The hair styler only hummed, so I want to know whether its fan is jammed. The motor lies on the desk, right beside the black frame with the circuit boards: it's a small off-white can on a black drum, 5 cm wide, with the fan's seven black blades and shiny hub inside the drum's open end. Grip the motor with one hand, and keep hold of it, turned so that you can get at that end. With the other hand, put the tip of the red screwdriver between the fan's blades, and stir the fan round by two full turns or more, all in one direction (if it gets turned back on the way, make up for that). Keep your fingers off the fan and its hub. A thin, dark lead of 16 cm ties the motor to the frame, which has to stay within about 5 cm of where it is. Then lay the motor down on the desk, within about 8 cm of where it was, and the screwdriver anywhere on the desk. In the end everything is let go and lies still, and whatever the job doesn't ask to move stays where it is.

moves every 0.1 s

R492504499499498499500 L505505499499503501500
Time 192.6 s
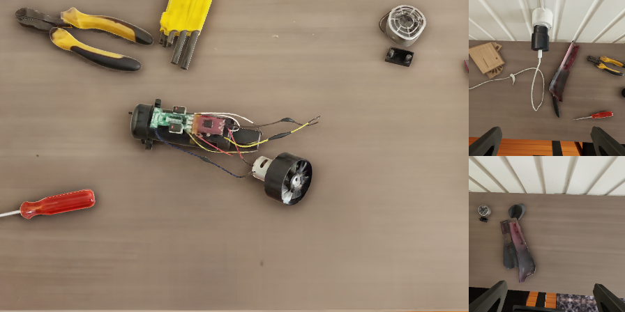C573 R615642320498590543600501503092 L392640323498588547600501503092

R483509498498496499500 L509509497498506502500
R462521496496490497500 L521522493495515504493
R446527494495486496500 L530529491495522506493
R435531493495484494495 L537533488495528508491
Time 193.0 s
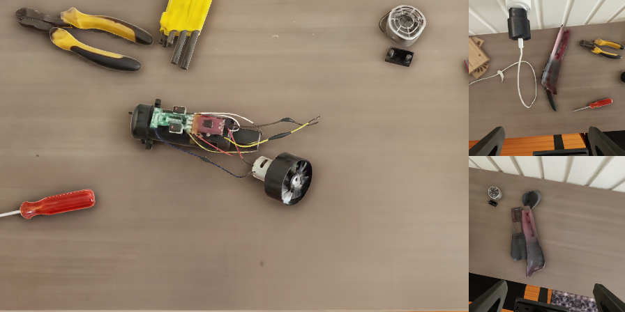C573 R600650318492594535598501519091 L400649320504592538599501488085

R435531495496485494495 L538533488496530509494
R435533496496487493495 L537533490496531509491
R435535498495488493500 L536534491496531509494
R434538501494487493500 L536535491496531509491
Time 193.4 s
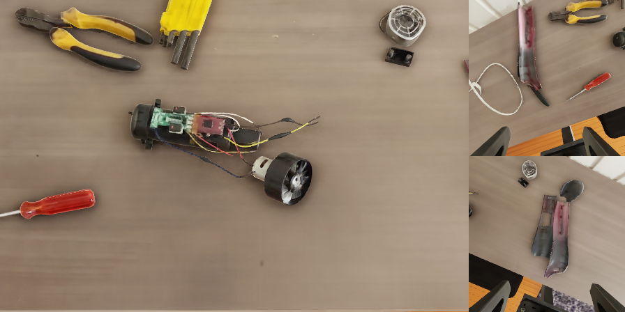C573 R576661314491596525590498543086 L414662316508596527590505456074

R433541501494487493500 L537536491496531508494
R432540500494487494495 L537537491495531508491
R431540499494486494495 L537539492495531508494
R430538499494485494495 L537542492494531509491
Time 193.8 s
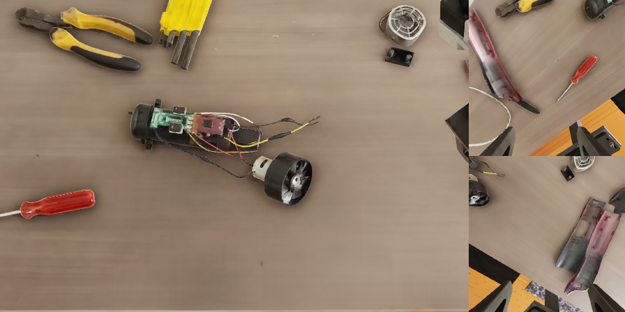C573 R553676311495599512579497561081 L427674312508598517570506429063

R426534501496484496500 L537543491493531509494
R424532501496483497500 L538542492493531508491
R424533498494482497500 L538542492493531508494
R431531496493483496495 L534540491493529507492
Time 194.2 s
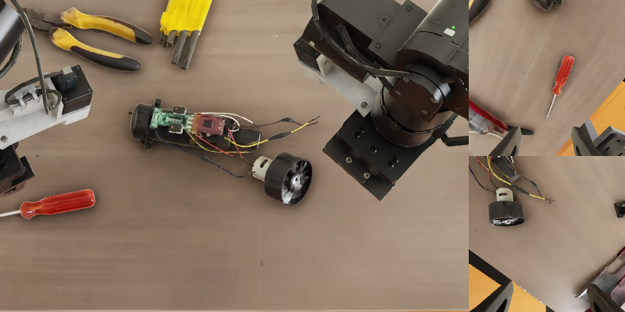C573 R528688312498600507566496575078 L441688308504600505543503410052

R439530493493483496495 L530536491493527506495
R458521490493486496500 L521527493495520505500
R476515487492489495500 L514519495496515504500
R495507487492493495500 L506510496498509502500
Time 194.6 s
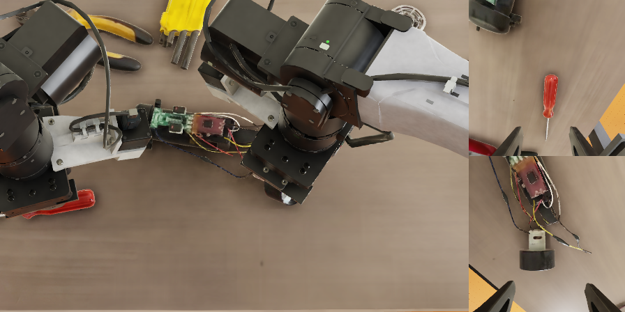C573 R511696313497600505557497582075 L448697307500600500525500403048

R504503488493496495500 L501505497499506502500
R508502487494497495500 L499502497499504502500
R507502488494498495500 L498502496498503502500
R506502489495498496500 L497502496498503502500
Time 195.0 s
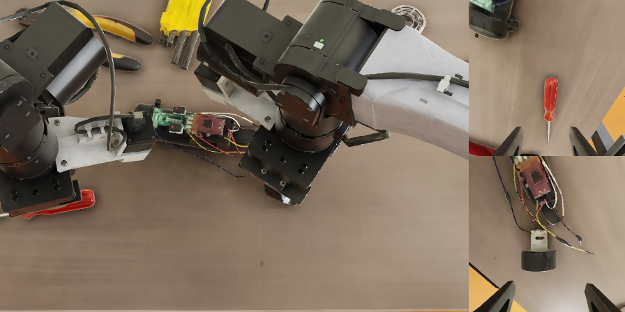C573 R511696313498600504556498583075 L449697307501600501523501403048

R506502489495498496500 L497502496498503502500
R505503490495498496500 L497502496498502502500
R504503492496499497500 L497502496498501502500
R502502495498499498500 L497502496
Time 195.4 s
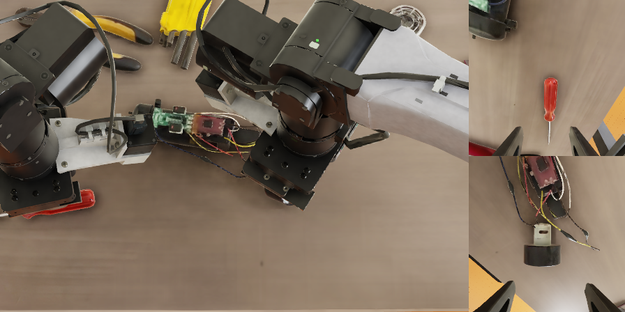C573 R512696311501600500554500584075 L449697307500600501521501402048

R502501497 L497501497
L497501497
L497500497
L498500497
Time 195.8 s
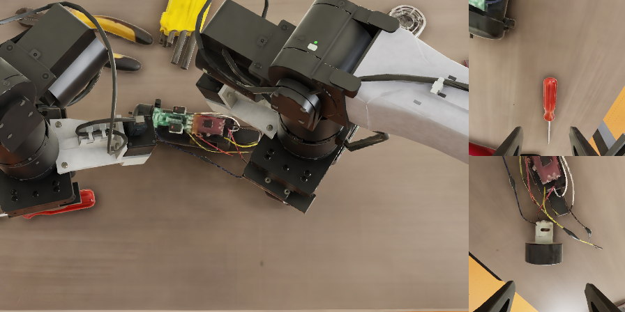C573 R513696310501600499554500584075 L449697307499600500521500402048

L498500497
L499500498
hold
hold
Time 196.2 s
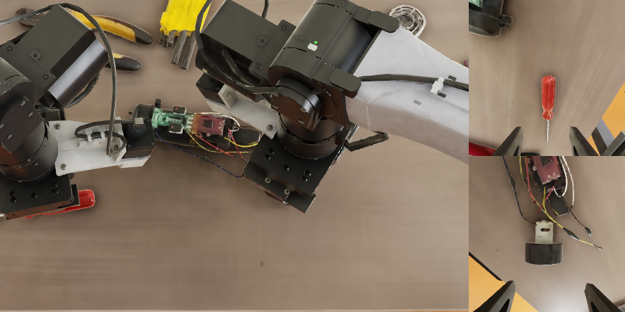C573 R513696310501600499554500584075 L449697306499600499520499402048

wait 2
R498504500 L499504500
R496508499500499500500 L498509500
R492517498 L496521499
R488526497500497500500 L496530501
R488532499 L499534504503501498500
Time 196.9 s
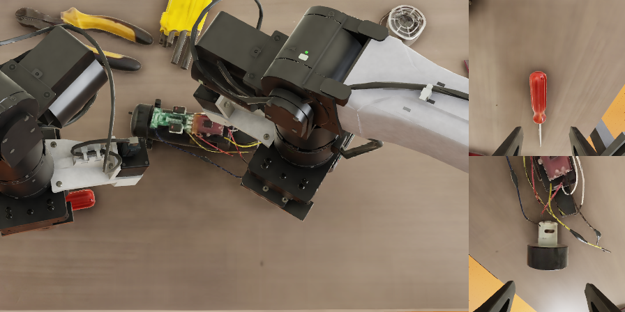C573 R512700308503600498552500585075 L445704302495600495521496402048

R490533502 L503533509504501496500
R492528505502500503500 L507527513506501495500
R491524507502500504500 L509522515506501495500
R490518507503500504500 L509515515506500495500
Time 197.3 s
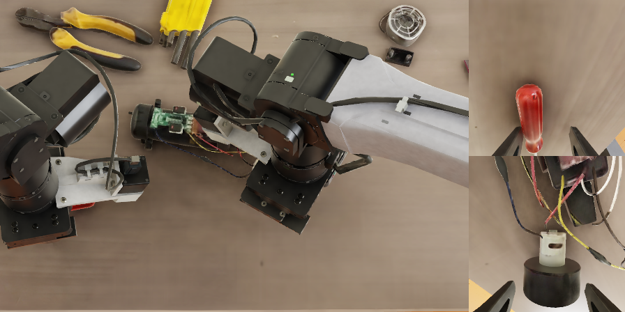C573 R512708307505600498552500586075 L445713302495600495520496402048

R490514507502500504500 L508510514506500495500
R492510506502500503500 L507506512505500496500
R493508506502500503500 L506503511504500496500
R494507505 L505502510504500497500
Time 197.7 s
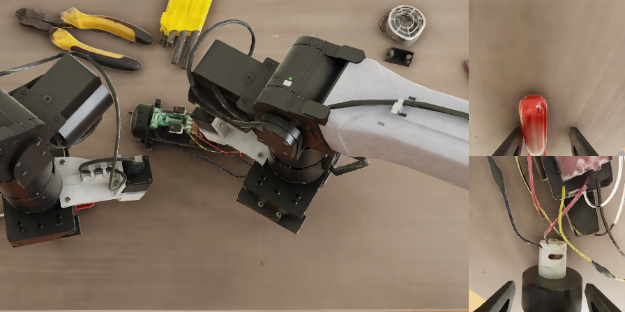C573 R511710308503600498552500586075 L445715303496600496520497402048

R495506504 L505502509504500497500
R494505504 L505501510504500497500
R495505504 L505501510504500497500
R496504504 L504501508503500497500
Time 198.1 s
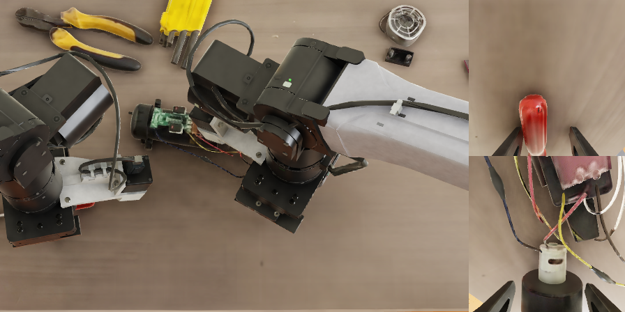C573 R510710308502600499552500586075 L445715303496600496519497402048

R497503503 L504501508503500497500
R499502502 L504501508503500497500
L504501508503500498500
L504501508503500498500
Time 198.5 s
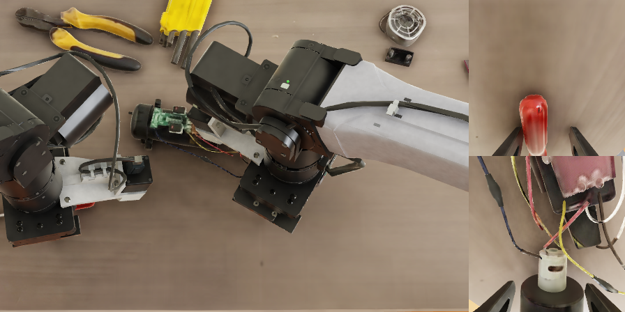C573 R510711309501600499551500586075 L445715303496600496519497402048

L504501508503500497500
L504501508503500497500
L504501507503500498500
L503501506502499498500
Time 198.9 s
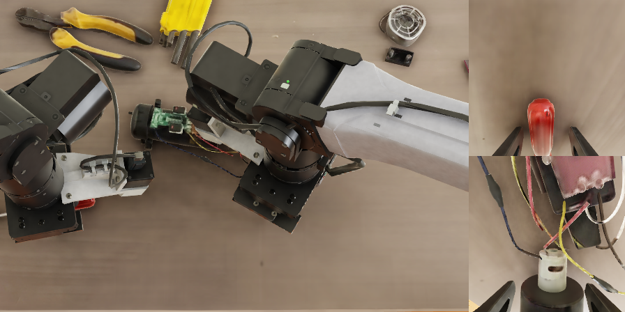C573 R510711309501600500551500586075 L446715305498600499519500402048

L501501502
L499501498
L497501497
L497500497
L497500497
L497500497
L498500497
L498500498
L498500498
L498500498
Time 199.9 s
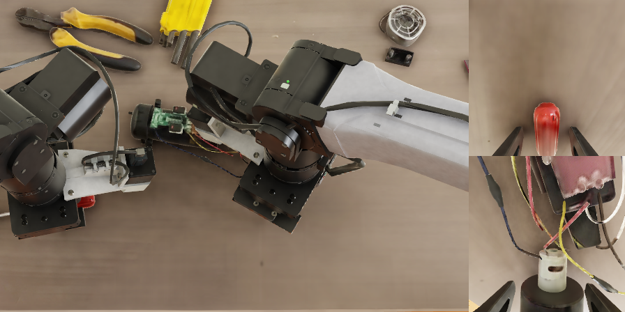C573 R510711309501600500551500586075 L447715305499600500519500402048

R500499500500500500460 L498500498499500501460
R500499500500500500460 L498500498499500501460
R500499500500500500460 L499501498499500501473
R500499500500500500460 L499501497499500501483
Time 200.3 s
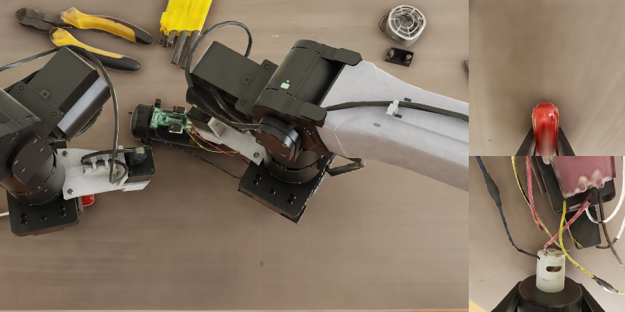C573 R510711309501600500551500586053 L447715306499600500520500402019

R500499500500500500460 L499500497499500501483
R500499500500500500460 L499500497499500501483
R501498499 L499493497
R501496499 L499486497
R502492497500502500490 L500467497499501500490
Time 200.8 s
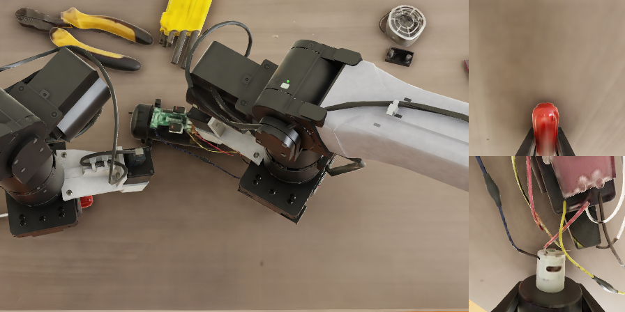C573 R510711309501600500551500586053 L446714305498600499520499402019

R504488495499503500490 L502448499
R504486490498512499490 L510435505504500491490
R503484485496520499490 L514431505505500485490
R500483480494531499490 L517439502505500478490
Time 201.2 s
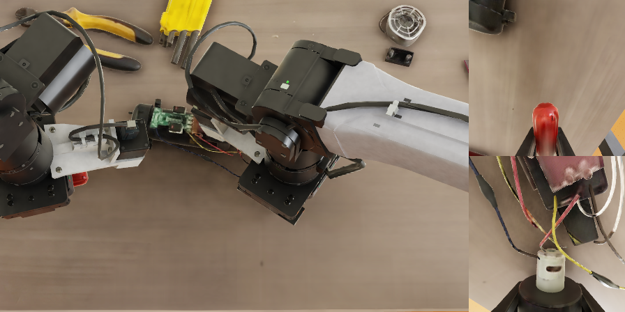C573 R510711308502600498559500580053 L448700308504600503522502402019

R498481475492537499490 L523446500505501472490
R494480473491542499490 L526450500506502467490
R491479474490545500490 L530449502507503463490
R488480476490546500490 L530451503509504461490
